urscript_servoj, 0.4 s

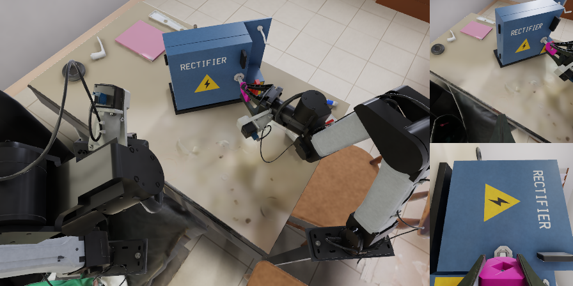R joints 22 109 33 76 -28 -90, 383 -68 141, 64 77 1, 0 -1 100, 36. L joints -78 55 73 -80 -49 -55, 161 173 301, 80 -14 -58, -17 -99 0, 0. Camera -60 53 693, 46 -5 -88, -6 -100 2
servoj([0.3910, 1.9070, 0.5789, 1.3307, -0.4878, -1.5694]) # right
rq_move(156) # right
servoj([-1.3564, 0.9576, 1.2773, -1.3973, -0.8587, -0.9556]) # left
rq_move(255) # left

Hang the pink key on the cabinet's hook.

servoj([0.4560, 1.7208, 0.3739, 1.3306, -0.3716, -1.4949]) # right
rq_move(194) # right
